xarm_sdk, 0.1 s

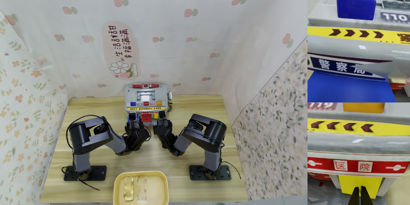R 287 -64 49, 94 17 -30, 19 -98 2, 4. L 284 70 50, 97 2 -25, 5 -100 9, 39. Camera -163 -25 898, 55 -1 -84, -1 -100 0
right.set_servo_cartesian([287.5, -64.4, 48.8, 177.0, -72.5, 13.6])
right.set_gripper_position(41)
left.set_servo_cartesian([283.6, 69.9, 49.9, 161.1, -74.7, 21.1])
left.set_gripper_position(364)

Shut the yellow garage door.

right.set_servo_cartesian([294.8, -66.2, 44.9, 177.0, -72.0, 11.6])
right.set_gripper_position(40)
left.set_servo_cartesian([283.6, 75.8, 39.1, 171.9, -74.6, 11.1])
left.set_gripper_position(0)
